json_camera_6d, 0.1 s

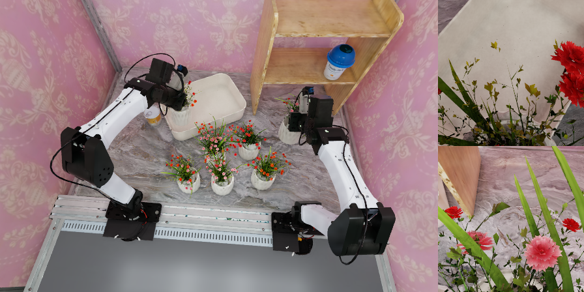R 281 -111 849, -3 -37 93, 100 -2 3, 18. L -143 -177 893, 31 -8 95, 86 44 -25, 19. Camera 902, 1 -49 -87
{"right": {"position": [0.281, -0.111, 0.849], "rotation": [-0.009, -0.928, -0.373, 0.999, -0.020, 0.026], "gripper": 0.018}, "left": {"position": [-0.143, -0.177, 0.893], "rotation": [0.396, -0.895, -0.204, 0.863, 0.439, -0.249], "gripper": 0.019}}

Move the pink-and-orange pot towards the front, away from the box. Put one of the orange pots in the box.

{"right": {"position": [0.303, -0.101, 0.825], "rotation": [0.028, -0.908, -0.418, 0.999, 0.032, -0.002], "gripper": 0.000}, "left": {"position": [-0.147, -0.226, 0.892], "rotation": [0.327, -0.903, -0.278, 0.900, 0.387, -0.202], "gripper": 0.000}}
